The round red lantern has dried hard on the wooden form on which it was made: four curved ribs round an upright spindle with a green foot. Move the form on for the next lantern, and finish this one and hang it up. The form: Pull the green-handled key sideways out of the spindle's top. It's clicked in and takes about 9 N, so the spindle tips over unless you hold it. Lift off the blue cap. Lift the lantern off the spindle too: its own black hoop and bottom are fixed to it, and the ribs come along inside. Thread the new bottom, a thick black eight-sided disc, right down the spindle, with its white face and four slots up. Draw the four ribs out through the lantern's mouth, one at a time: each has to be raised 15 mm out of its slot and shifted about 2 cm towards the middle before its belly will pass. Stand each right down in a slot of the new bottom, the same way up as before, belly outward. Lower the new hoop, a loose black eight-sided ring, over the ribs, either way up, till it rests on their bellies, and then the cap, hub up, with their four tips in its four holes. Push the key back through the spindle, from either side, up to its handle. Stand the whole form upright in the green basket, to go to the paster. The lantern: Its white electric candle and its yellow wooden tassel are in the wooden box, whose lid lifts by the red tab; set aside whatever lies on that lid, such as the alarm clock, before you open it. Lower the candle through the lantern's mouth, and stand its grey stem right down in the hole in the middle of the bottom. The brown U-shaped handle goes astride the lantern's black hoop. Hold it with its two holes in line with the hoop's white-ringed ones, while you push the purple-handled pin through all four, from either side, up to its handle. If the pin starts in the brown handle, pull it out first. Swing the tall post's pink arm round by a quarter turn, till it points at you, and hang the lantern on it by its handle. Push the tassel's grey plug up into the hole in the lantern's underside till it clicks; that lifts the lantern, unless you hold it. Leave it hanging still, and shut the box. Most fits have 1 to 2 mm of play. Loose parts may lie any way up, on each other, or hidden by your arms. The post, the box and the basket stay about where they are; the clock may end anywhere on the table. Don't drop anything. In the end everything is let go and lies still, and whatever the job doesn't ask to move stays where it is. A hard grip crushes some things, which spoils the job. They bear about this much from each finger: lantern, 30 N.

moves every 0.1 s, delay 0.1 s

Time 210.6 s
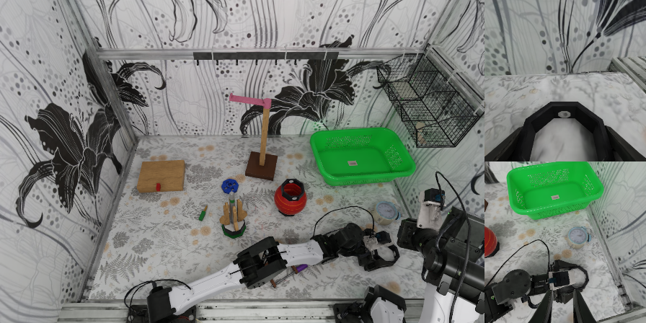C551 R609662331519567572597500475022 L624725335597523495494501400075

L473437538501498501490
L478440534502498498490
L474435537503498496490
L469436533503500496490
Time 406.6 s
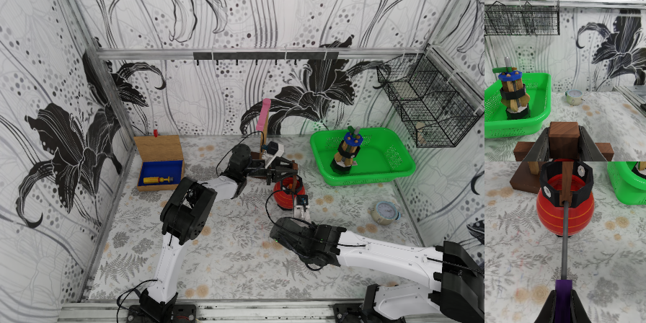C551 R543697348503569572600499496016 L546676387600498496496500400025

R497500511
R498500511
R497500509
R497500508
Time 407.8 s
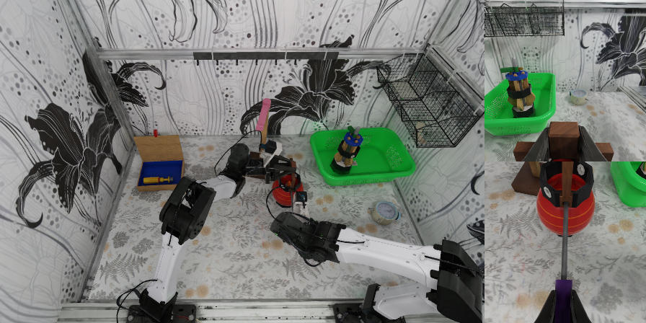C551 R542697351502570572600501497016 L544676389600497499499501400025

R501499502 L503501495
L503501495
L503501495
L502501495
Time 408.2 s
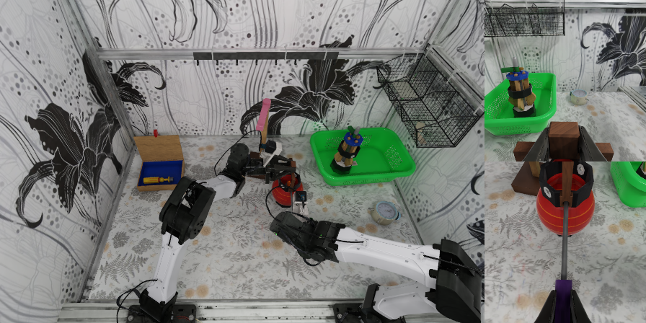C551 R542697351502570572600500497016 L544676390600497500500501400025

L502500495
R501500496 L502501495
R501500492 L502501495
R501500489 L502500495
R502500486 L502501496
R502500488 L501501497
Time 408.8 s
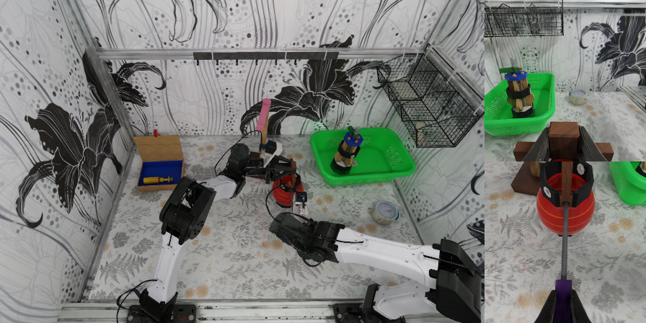C551 R542697350502570572600501496016 L545676389600497498498501400025

R502499487
R502499486
R502499487 L499500503
R502499486 L499500504
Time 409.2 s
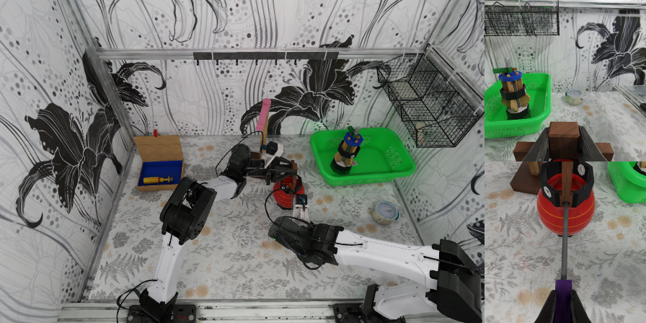C551 R542697349503569572600501494016 L545676387600498495495500400025

R501499485 L498500505500497500490
R501499486 L498500506501496500490
R502499488 L498500507501496500490
R501499490 L497500509501495500490
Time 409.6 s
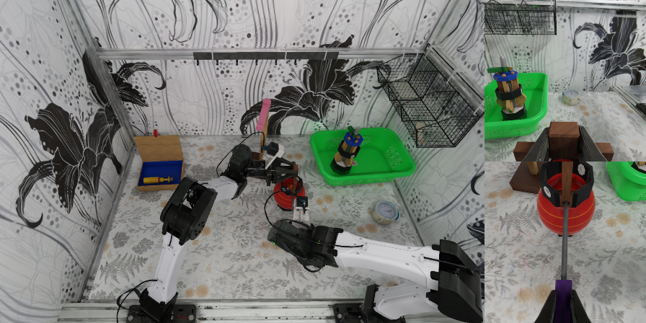C551 R542697347504569572600501493016 L546676386600498494494499400025

R502498491500497499490 L497499509502495500490
R502498491500497499490 L497500508502495500490
R501499491500497499490 L497500508501496500490
R501499492 L498499507501497500490
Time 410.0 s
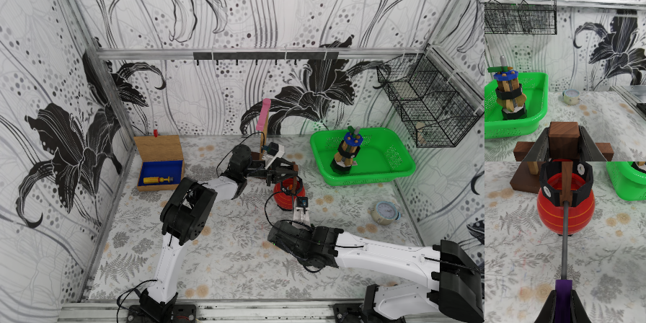C551 R542696346503569572600501494016 L546676386600498495495499400025

R501501495 L499499505
R502501497 L500499503
R502502499 L500498503
L500498502
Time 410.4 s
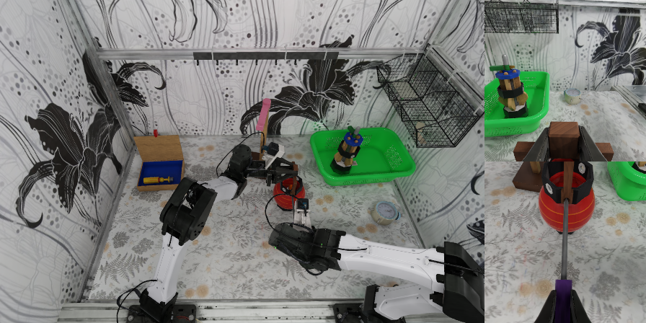C551 R542696345503569572600501495016 L546677386600499496496498400025

L500498502
L500498502
L500498501
L500498501
L500498501
L500498501
L500498501
L500498501
L500498501
hold
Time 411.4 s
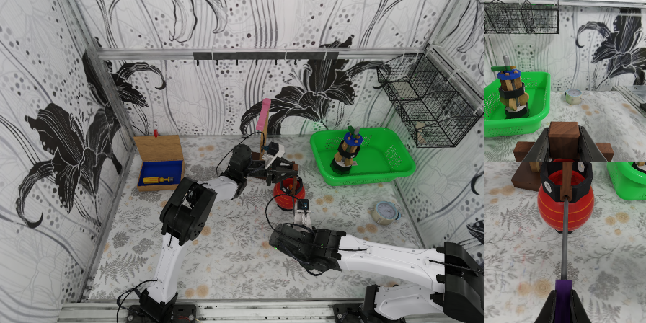C551 R543697345503569572600501495016 L546677387600498496496499400025

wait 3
R500500503
R501501505500501499490
R501501505
R501501504
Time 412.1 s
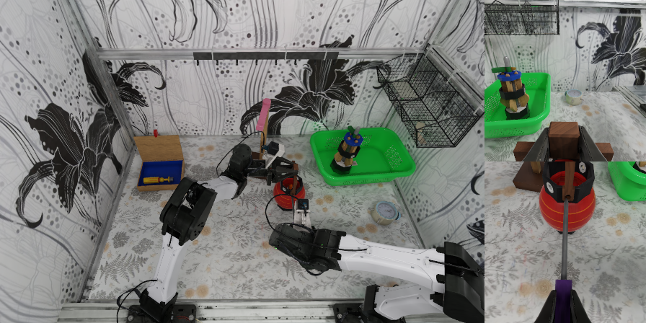C551 R542696345502569572600501496016 L546676387600498496496499400025

R501501503
R501501503
R501501503
R501501503
R500501502
hold
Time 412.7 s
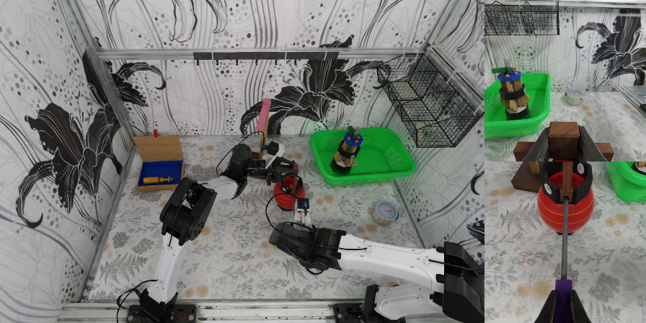C551 R543697346503569572600500495016 L546676387600498496496500400025

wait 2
R499498501
hold
R499498500
R499498500
hold
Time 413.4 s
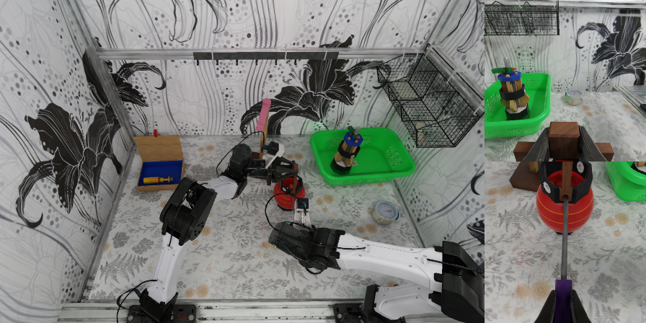C551 R543697346504569572600500495016 L546676387600498496496500400025

hold
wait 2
R499500500 L499501499500500499490
L498502499
L498502499
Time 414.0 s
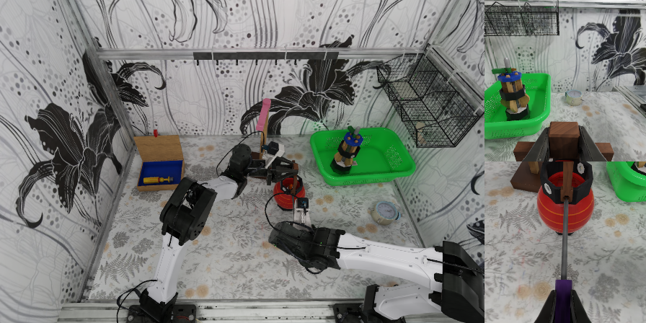C551 R543697346503569572600500495016 L546675387600497496496500400025

L499504499
L499506498
L499507498
L500507498
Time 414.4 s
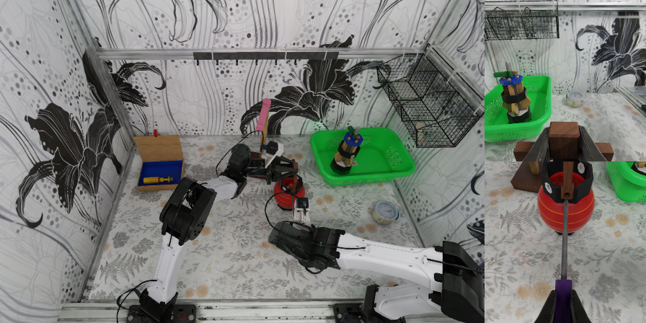C551 R543697346503569572600500495016 L546675387600496496496502400025

L500507499
L500506499
L500505499
L500504499
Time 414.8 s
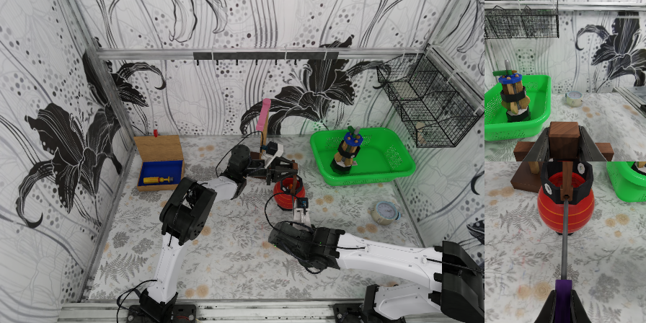C551 R543697346503569572600500495016 L545675387600496496496501400025

L500502500
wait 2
R499500499 L501501499
R498501497 L501502499
R499501498 L501502499
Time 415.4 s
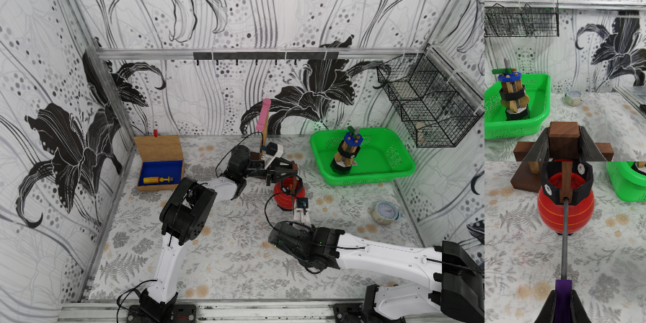C551 R543697346504569572600500495016 L545676387600497496496500400025

L501502499
L501502499
L501501499
hold
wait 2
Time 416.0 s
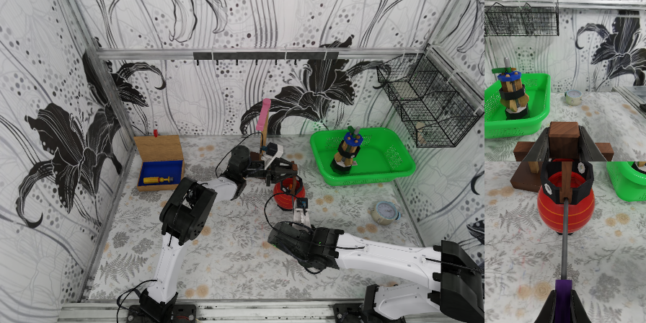C551 R542697346504569572600500495016 L545676386600497496496500400025

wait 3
R500499502
R501499505
R500498507
R500498508
R499499510501499501490
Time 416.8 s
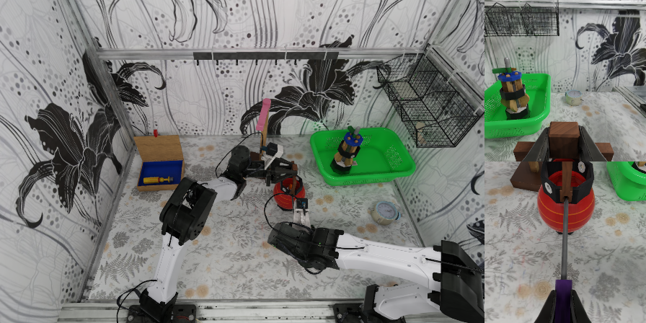C551 R543697346504569572600500495016 L545676386600497496496500400025

R498499511
R498500511
R499501510
R499501511
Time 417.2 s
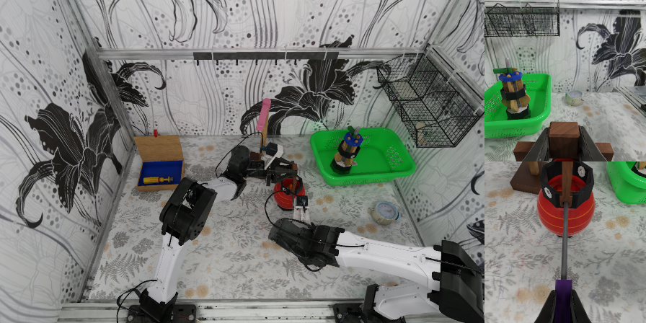C551 R543697348504569572600500495016 L545676387600497497497500400025

R499501511 L500501498
R499501510 L500501498
R498501508 L500501497
R498501507 L500501497
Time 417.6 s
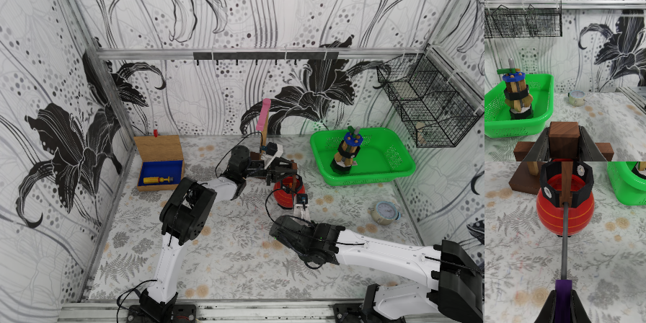C551 R543697349504569572600499496016 L545676388600497499499501400025

R498501506 L500501497
R498501506 L500501497
R498501506 L500501497
R499501505 L500501497
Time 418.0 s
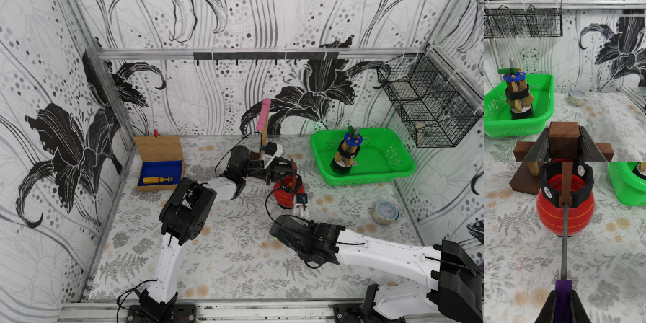C551 R543697350503569572600500496016 L545676388600497499499501400025

R499501504 L501501496
R500501502 L502501495
R501501502 L503501495
L503501495
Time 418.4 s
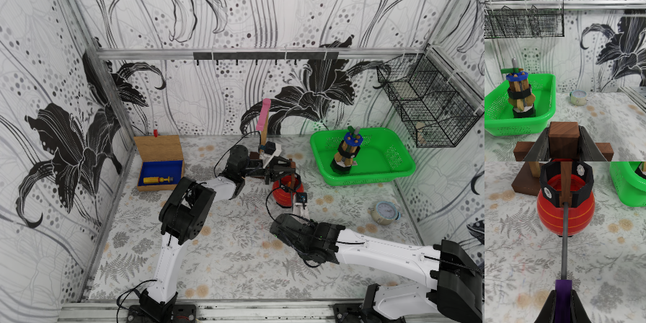C551 R542697350502569572600501496016 L544676389600496500500501400025

L503501495
L503501494
L503501494
R501500497500502499490 L503501495
R501500492 L503501495
R501500489 L503501495
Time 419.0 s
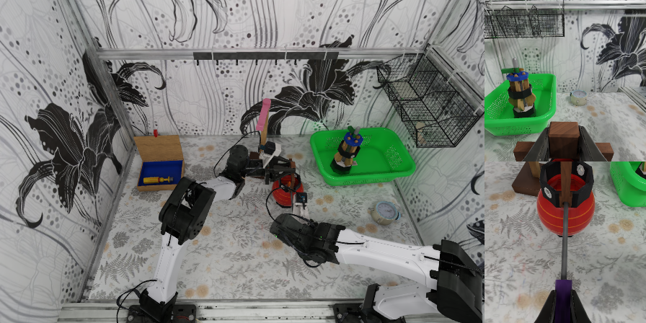C551 R542697350502569573600501496016 L544676389600496500500501400025

R502500487 L502501495
R503500489 L501502497
R504500489
R504499488 L500501502
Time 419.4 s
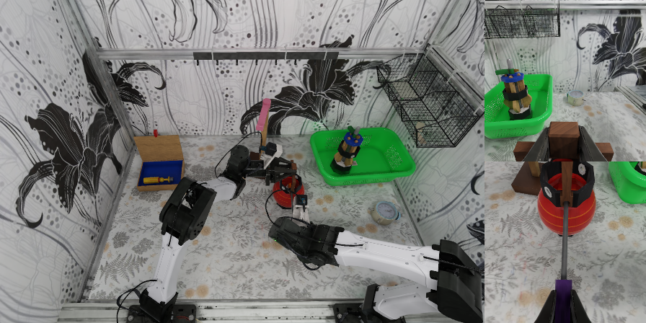C551 R542697349502569573600502495016 L545676387600497497497502400025

R504499488 L500501502
R503499487 L499501504
R502499486500499498490 L498500505
R502499487 L498500506501497499490
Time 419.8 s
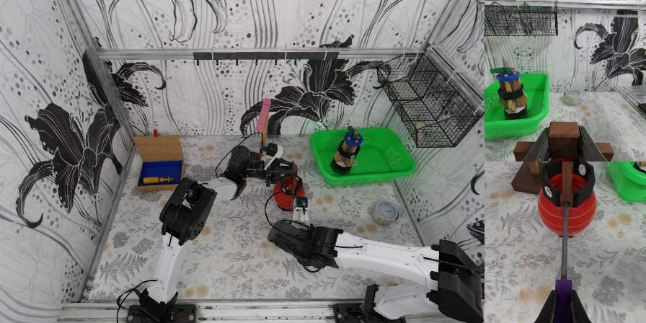C551 R542697347503568573600502494016 L545676386600497495494499400025

R503499490 L498499507502496499490
R503498491 L498499508503496499490
R503498491 L498499508503496499490
R503498492 L498499508503496499490
R503498492 L498499507503496499490
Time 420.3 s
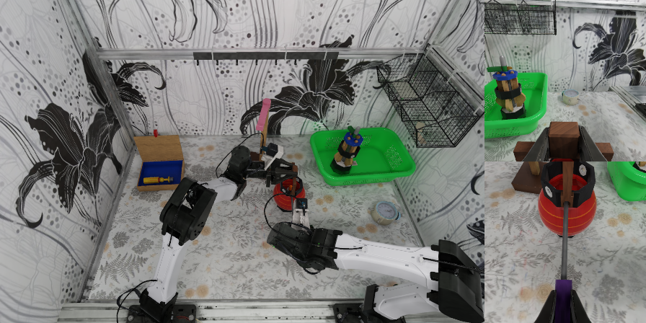C551 R542698346503568573600502494016 L545677385600497494494498400025

R503498492 L498499507503496499490
R503498495 L498498506502497499490
R503499497 L498498506502497499490
R502500499 L498498505
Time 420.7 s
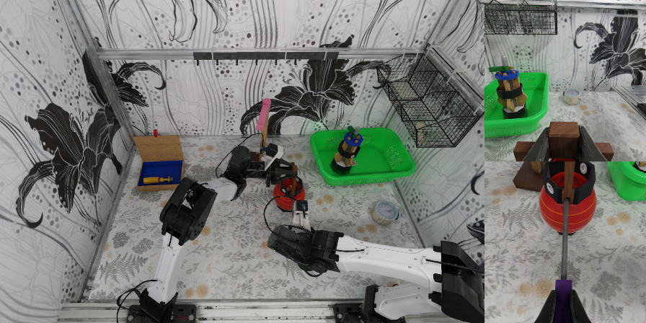C551 R542697344503568573600501495016 L545677386600497495495499400025

L499498504
L499498503
L500498502
hold
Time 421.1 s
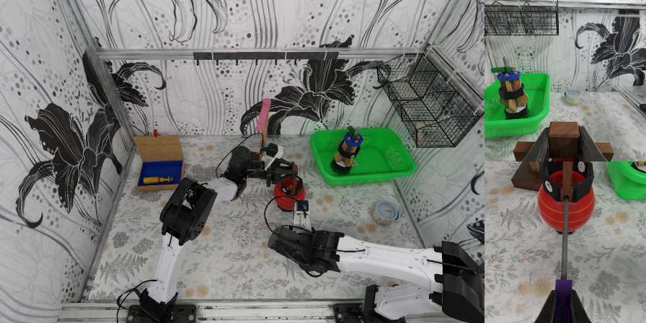C551 R542697344503569573600500495016 L546677386600497496496500400025

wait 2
R503500497499497500490
R506500493499494500490
R510501489499492500490
R510501487499490500490
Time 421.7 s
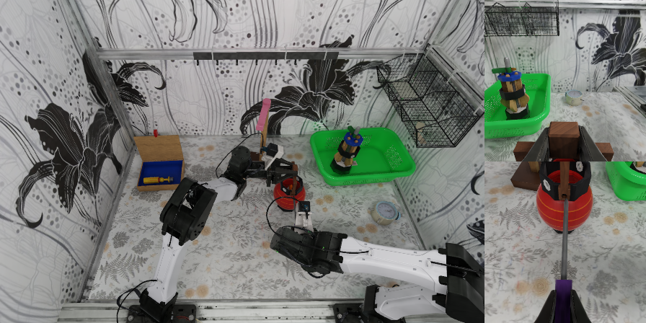C551 R544697343503568573600500497016 L546677386600497497497500400025

R508502487499490500490 L500499503501494500490
R506503488498491500490 L499498507501487499490
R501504492498493501490 L498498508500479499490
R498504495497495501490 L496492508501474498490
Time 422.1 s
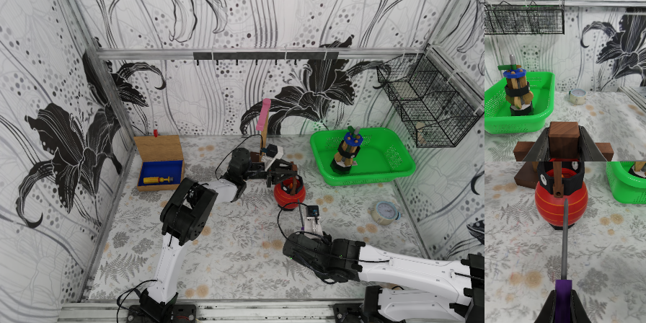C551 R549696340497567574600500503016 L545679388600497505505499400025

R495505496497496500490 L495489507501470499490
R494505497497496501490 L494489507501469499490
R495505497497496501490 L493489507500468499490
R495505497497497501490 L492489507500468499490
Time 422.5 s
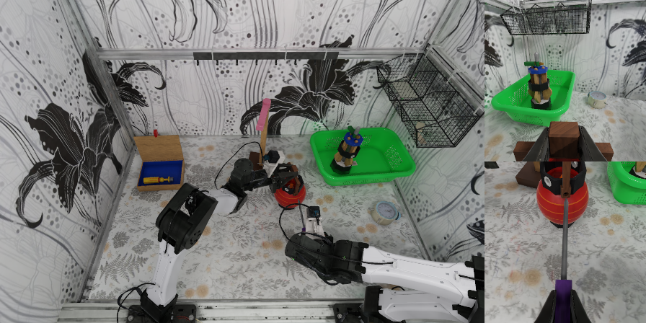C551 R549696339497567574600500505016 L546679388594497533533500405025

R496504498498498501490 L491490507500468499490
R497502499 L490490506500468499490
R498501500 L488490506500468499490
L487491506500468499490
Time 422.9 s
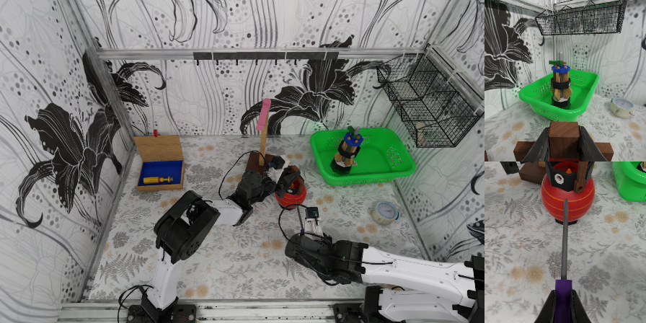C551 R548697339495568573600501507016 L546679388581498558558500419025

L487491505500469499490
L487491504500470499490
L489491502500476499490
L491491501500483499490
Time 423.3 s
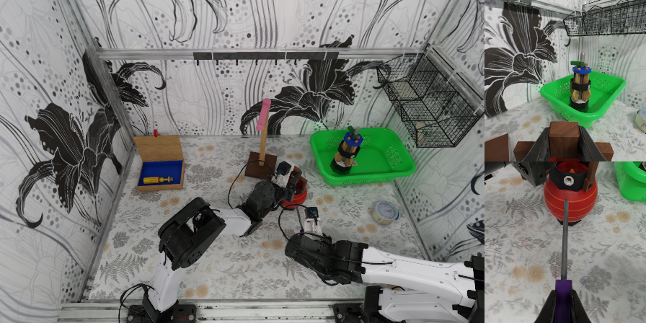C551 R548697339494569573600501507016 L546679387566497575575500434025

L494490500500489500490
L496490500500494500490
L497490501500497500490
L498490501
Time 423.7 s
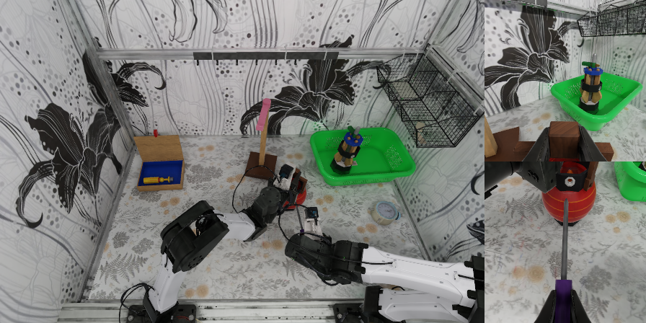C551 R548697339494569573600501507016 L546679387557497582582501443025

L499490500
L500490499
L500490499
L499491499
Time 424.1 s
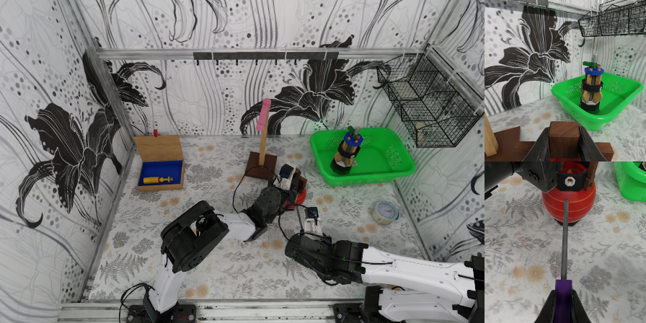C551 R548697339494569573600501507016 L546679387556497583583501444025

L499491499
L499491499
L500492499
L500492500
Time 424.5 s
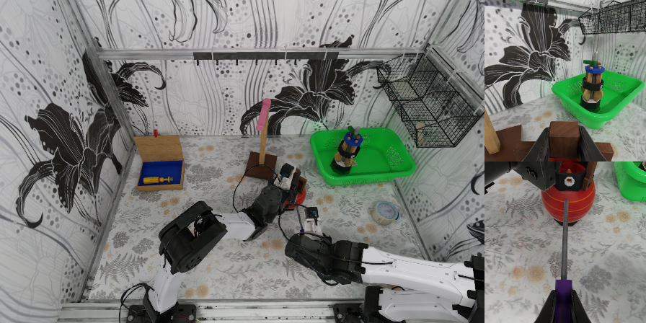C551 R548697339494569573600501507016 L545679387556499583583502444025

L500493500
L500493500
L500493500
L501494500
L501495500
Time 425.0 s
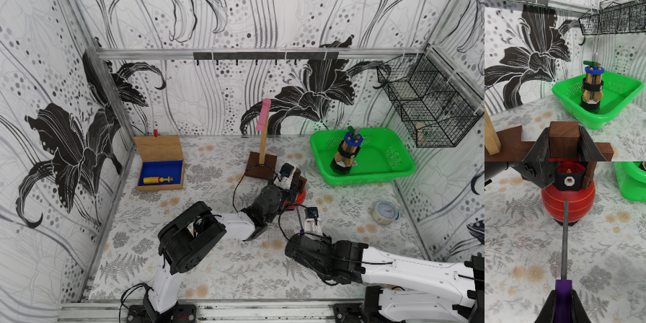C551 R548697339494569573600501507016 L545678387556498583583501444025

L501496500
hold
hold
hold
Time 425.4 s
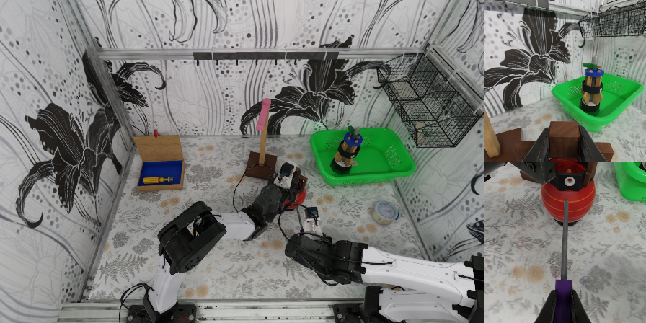C551 R548697339494569573600501507016 L545677387556497583583501444025

hold
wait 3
L501501500499504500490
L503500500499508500490
L503496501499508500490
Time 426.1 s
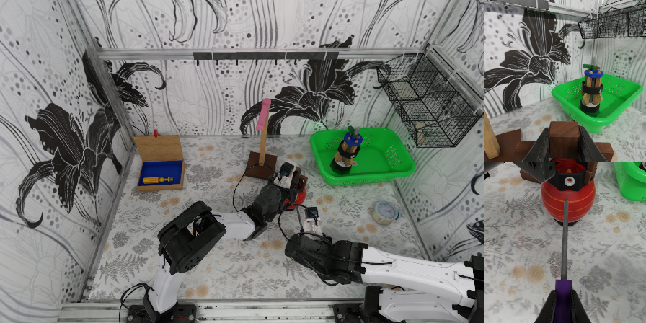C551 R548697339494569573600501507016 L545676387557497582582501443025

L502492500499507501490
L502486499499506501490
L502484498499506501490
L504488496499510501490
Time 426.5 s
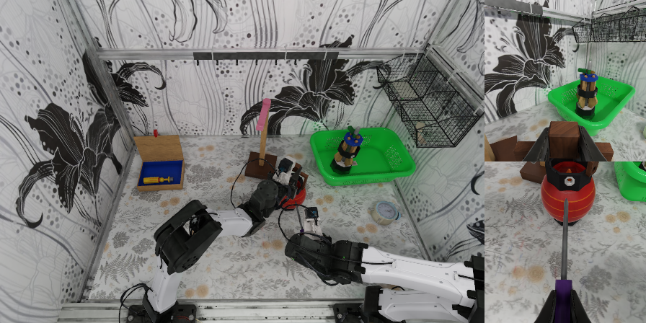C551 R548697339494569573600501507016 L546672388562495579579500438025

L506494494498513502490
L506503493497520504490
L506507492497525504490
L505509492498528504490
